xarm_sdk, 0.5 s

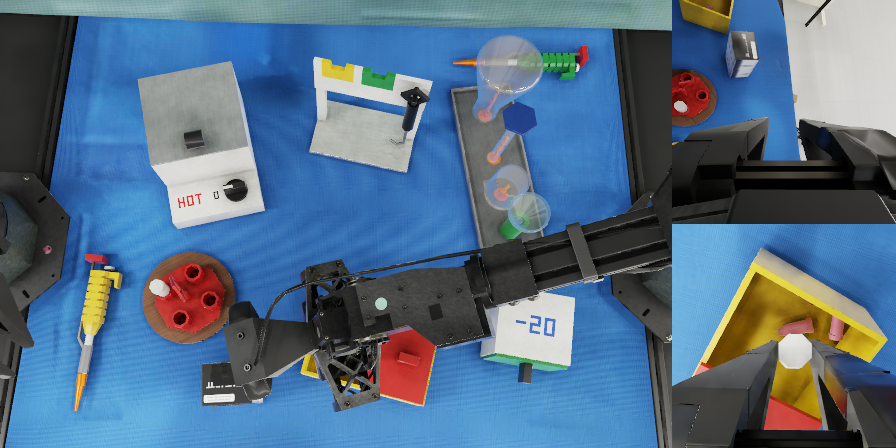R -119 9 98, -6 17 -98, 96 29 -1, 16. L -152 283 278, -42 -49 -76, -90 11 42, 26. Camera -180 4 819, 27 0 -96, 3 -100 1
right.set_servo_cartesian([-119.4, 9.1, 97.8, -179.7, -10.3, 106.6])
right.set_gripper_position(202)
left.set_servo_cartesian([-152.4, 282.5, 278.3, 151.0, -29.2, -81.6])
left.set_gripper_position(321)

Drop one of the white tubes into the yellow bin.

right.set_servo_cartesian([-119.1, 8.3, 97.0, -179.8, -10.3, 106.8])
right.set_gripper_position(406)
left.set_servo_cartesian([-152.2, 282.4, 278.4, 150.9, -29.3, -81.5])
left.set_gripper_position(324)
